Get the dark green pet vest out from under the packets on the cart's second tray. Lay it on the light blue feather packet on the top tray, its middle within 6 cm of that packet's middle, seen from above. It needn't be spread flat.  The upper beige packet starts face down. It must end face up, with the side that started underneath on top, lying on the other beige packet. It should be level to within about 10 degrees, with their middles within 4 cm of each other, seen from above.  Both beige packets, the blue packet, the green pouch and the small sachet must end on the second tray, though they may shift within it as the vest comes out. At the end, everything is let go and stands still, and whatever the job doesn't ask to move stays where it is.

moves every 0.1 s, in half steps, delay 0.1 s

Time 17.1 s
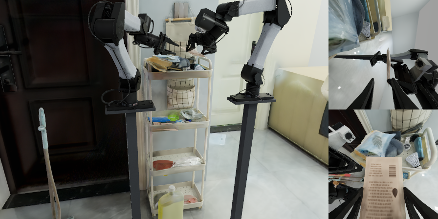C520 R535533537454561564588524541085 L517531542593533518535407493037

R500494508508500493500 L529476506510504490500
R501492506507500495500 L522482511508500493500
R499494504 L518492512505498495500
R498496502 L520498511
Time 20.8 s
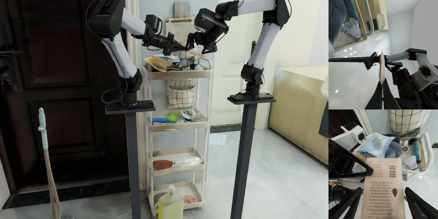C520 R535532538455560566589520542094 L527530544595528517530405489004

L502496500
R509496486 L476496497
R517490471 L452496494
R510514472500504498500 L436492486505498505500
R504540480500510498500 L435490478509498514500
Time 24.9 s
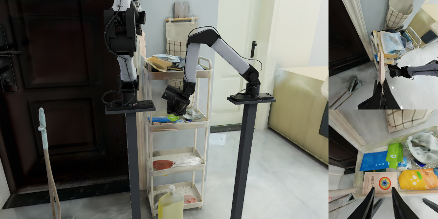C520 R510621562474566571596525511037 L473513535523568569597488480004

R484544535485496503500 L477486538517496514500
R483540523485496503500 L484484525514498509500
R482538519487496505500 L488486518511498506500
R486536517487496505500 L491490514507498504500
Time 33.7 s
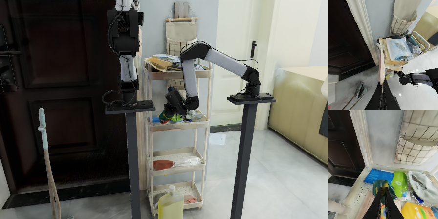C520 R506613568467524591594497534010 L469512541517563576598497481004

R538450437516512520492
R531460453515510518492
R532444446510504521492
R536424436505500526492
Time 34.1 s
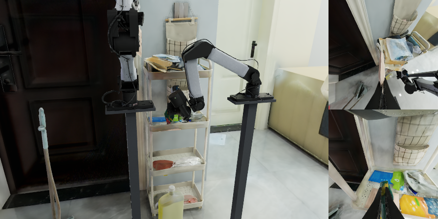C520 R509606558467515593594503533010 L469512541517563576598497481004

R537398426494490529492
R524386419485480533492
R521398433478474528492
R522418445473472519492
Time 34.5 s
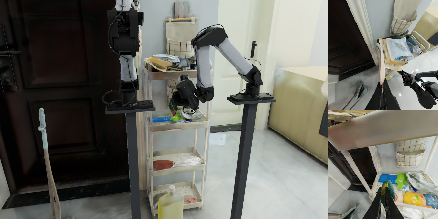C520 R513587545457511590589522540010 L469512541517563576598497481004

R519438451471466510492
R515444450468462507492
R511448449466460505491
R509450451467460503492
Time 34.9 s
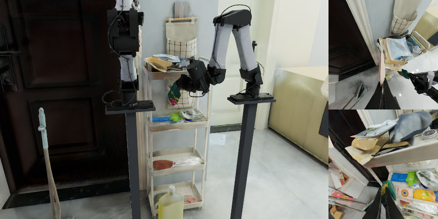C520 R516568538442516580577543547010 L469512541517563576598497481004

R506454454467460501492
R507458459467460499492
R507458467467460499492
R506458473468460497492
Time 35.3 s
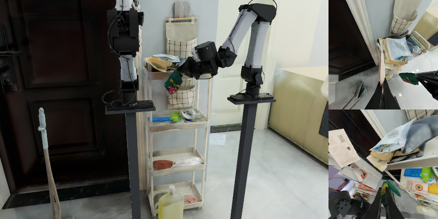C520 R517551532427519565560563549010 L469512541517563576598497481004

R503456488466462499492
R500450502465464501492
R492434519464466504492
R486418526463466510492
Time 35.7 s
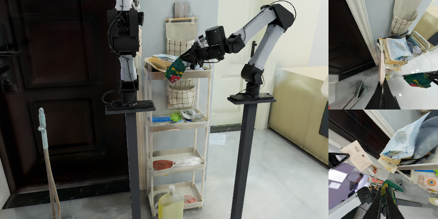C520 R519535535416521549545579543010 L469512541517563576598497481004

R481412539464466513492
R480416547466464513492
R471430559469466510492
R465438566471466510492
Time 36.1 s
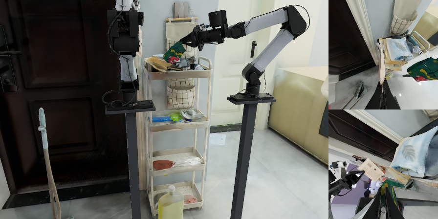C520 R520519547412517544533589532009 L469512541517563576598497481004

R457462558474468507492
R452486551477468503492
R451498545479470502492
R460496526485474503492
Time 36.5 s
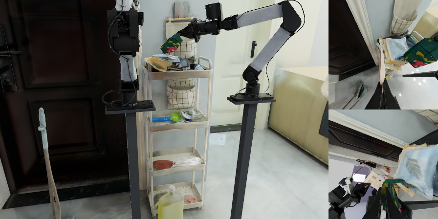C520 R516514564409520536529593521009 L469512541517563576598497481004

R462492535487476505492
R460492544490478506492
R457496564490482506492
R462496551494484507492
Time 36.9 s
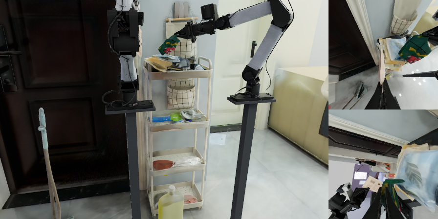C520 R513515572408522532528595516009 L469512541517563576598497481004

R465498537496482507492
R467496528498480508492
R468496532499482506492
R471496529501484506492
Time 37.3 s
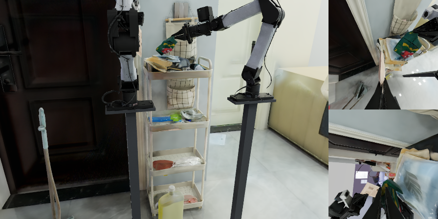C520 R510518580407523527528595512009 L469512541517563576598497481004

R474496523501486504492
R475494519503486505492
R478494518503488505492
R480496518503488505492
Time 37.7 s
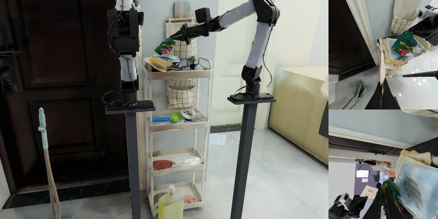C520 R508519584406523525527596511009 L469512541517563576598497481004

R482498519503488505492
R479498520503488503492
R482496517503490503492
R483494511505490503492
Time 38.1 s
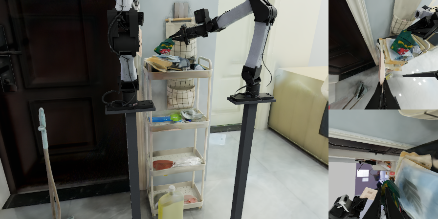C520 R507520586406523524527596511009 L469512541517563576598497481004

R487494505505490503492
R487494505505492503492
R486494507505492503492
R488496508505492503492
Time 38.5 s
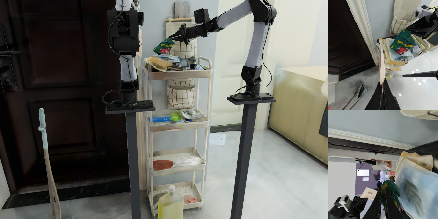C520 R506520586405523523526596511009 L469512541517563576598497481004

R490496506503492503492
R494498501504494501492
R496496499
R498496498
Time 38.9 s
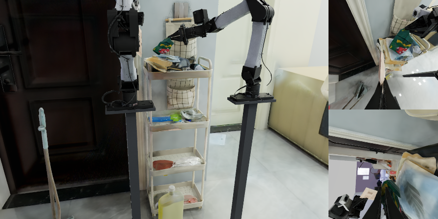C520 R505519587405522520525596513009 L469512541517563576598497481004

hold
hold
hold
hold
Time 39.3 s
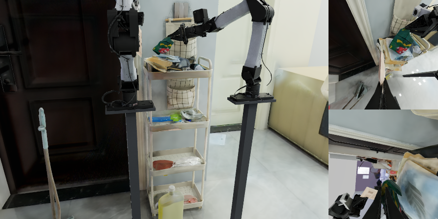C520 R505519587404521520524596515009 L469512541517563576598497481004

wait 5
R503514505496502501492 L519514480490510506500
R506522510495502503492 L538528459481520512500
R506524510495502503492 L533528460483516513500
R508534510493500505492 L527538459481514514500
R508540508491500504492 L520546463480510516500
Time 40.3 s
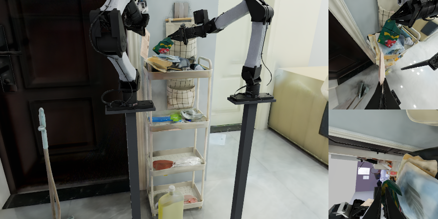C520 R505519588404520521523596515009 L477514536526569568594499466004

R507536504491498504492 L517542471482508515500
R508536502491498504492 L522552476482508515500
R508534502492498507492 L526564483484506519500
R508534502491498504492 L530566486484508519500
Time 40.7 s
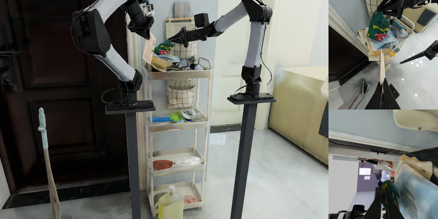C520 R506523590404517521520597514009 L485520530532575558587502451004

R508538502491498504492 L532570493485506521500
R508536502491498504492 L532570503489502522500
R508536500491498504492 L545574502493506523500
R506530499491498502492 L531552507497502516500
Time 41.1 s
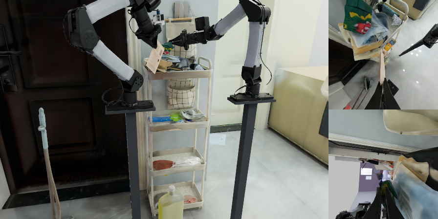C520 R507527592403516521518598512009 L493530527530583547580505440004

R505522495493498503492 L532550513502498517500
R503518495494498501492 L533554517504498519500
R506518493494498501492 L546570516505502526500
R505520495492500498492 L532558515504498521500
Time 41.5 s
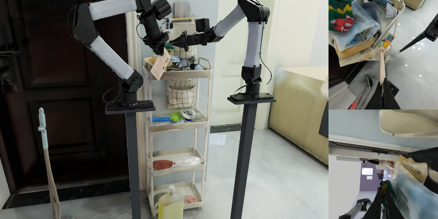C520 R507527592403514520517598512009 L499537527526586544576510436004

R505522495492500498492 L528558521508498520500
R505520495494500499492 L527562524510498521500
R503514497 L534574524511500525500
R503514497495500497492 L524558522510498521500
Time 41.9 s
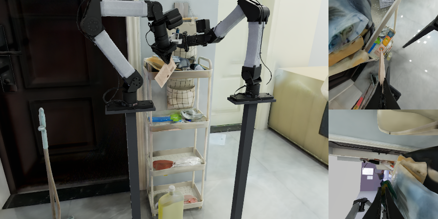C520 R508527591403513520516598512009 L505546528519588543572517433004

R500514498495500497538 L521562525512498521500
R500514498495500497538 L518562529514500521500
R500514498495500497526 L522574531513502525500
R502514498495500497500 L513562525511500523500
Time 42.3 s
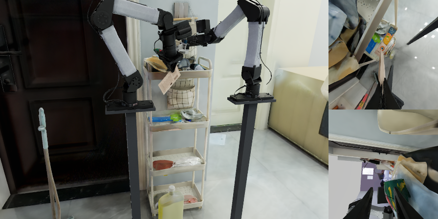C520 R508527591403513520516598512046 L511557530510590543569525432004

R502514498495500497500 L510562529513502523500
R500514498495500497500 L509564533515504526500
R500514498495500497500 L510580537514506532500
R500514498495500497500 L500566529512506527500
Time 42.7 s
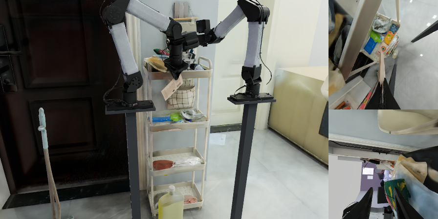C520 R508527591403513520516598512046 L516569535500589545564534431004

R500512498495500497500 L498562530512506527500
R500512498495500497500 L496562536514506528500
R500512498495500497500 L497580542513508534500
R500512498495500497500 L491560533512506527500
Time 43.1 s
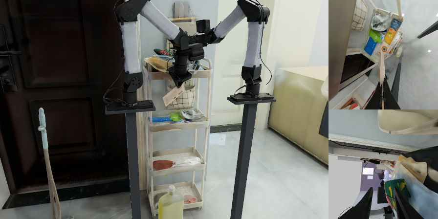C520 R508527591403513520515598512046 L518578537494589546558541430004

R509510504495500497500 L488556538513506525500
R518510510495500497500 L488556545515506526500
R527506516 L483576548513508534500
R525506518 L482558537512506529500
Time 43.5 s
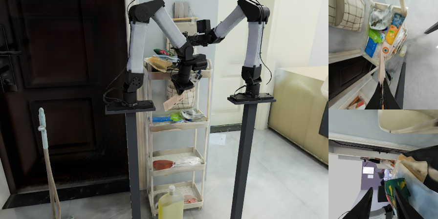C520 R508527591402512517515598512046 L519589542487587548552547429004

R530504523499506494500 L487550540512508527500
R533502526502508490500 L491548549515508526500
R539500529505508489500 L488566557516510530500
R531500525504508491500 L479552540512508529500
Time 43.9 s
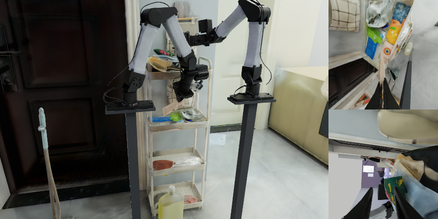C520 R511527592402514516515598512046 L520599547480584550545553428004

R528492522509508486500 L473550541512508529500
R529486519514506481500 L473548547514508532500
R535482520520506476500 L470564555513510536500
R531480519520506482500 L465550539511508533500
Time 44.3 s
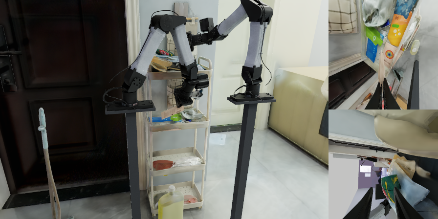C520 R515528593403520515522597513046 L519609553474581553537559428004

R529472517527504481500 L457546538509508535500
R529464517533504481500 L452544543509506535500
R533454517537504479500 L445556554508506539500
R525450518536504485500 L447542538506506536500
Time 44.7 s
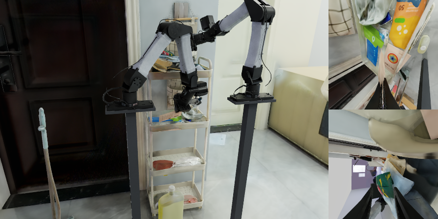C520 R520531593407533516535592515046 L516620561467577555528564428004

R529438517545500481500 L455520517506506530500
R535424518554498477500 L471500504506506522500
R545410512563496473500 L475494501506504518500
R548398504570492470500 L474496496504502517500
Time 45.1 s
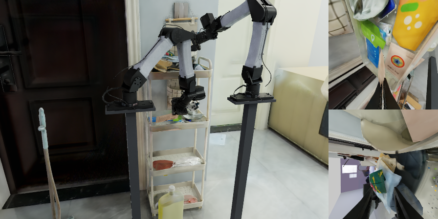C520 R524532593412544517547586519046 L513623564463574556523565428004

R548392496570490470500 L474496496504502517500
R544398493567490474500 L475498494503500515500
R540410494560490476500 L477502493501500515500
R526424502550492486500 L481504492500500510500
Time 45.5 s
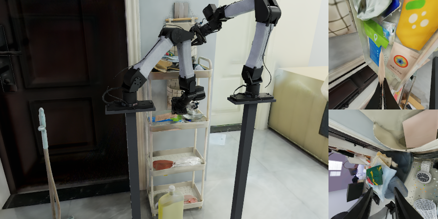C520 R531526591420556522560573534046 L512622565461571558521568430004

R520424504547492490500 L488504491499500506500
R515420505548492494500 L495500495
R513410507550492497500 L499500496
R510402508551492499500 L499500496
